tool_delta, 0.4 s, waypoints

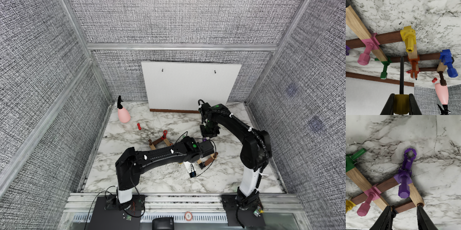R 210 765 453, 0 100 0, 100 0 6, 36. L 56 735 340, -13 86 49, -94 4 -34, 19. Camera 886, 0 77 64, 100 0 0

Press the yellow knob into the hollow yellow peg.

R500500500500500500499 L501511502495499503486
